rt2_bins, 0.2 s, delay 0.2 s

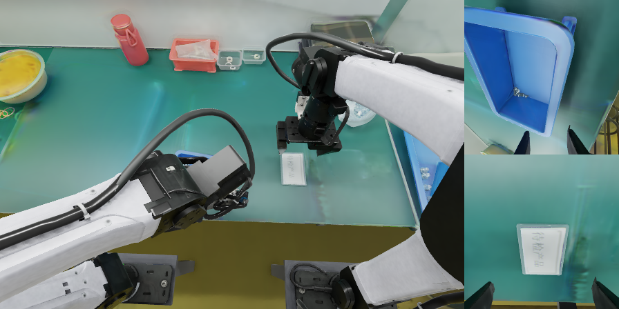R 294 -152 73, -9 0 -100, 0 -100 0, 86. L 192 103 79, 37 19 -91, -93 8 -36, 32. Camera 53 -2 568, 41 2 -91, 4 -100 -1

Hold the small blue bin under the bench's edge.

0 128 128 127 127 129 128 17 130 133 137 110 146 122 166
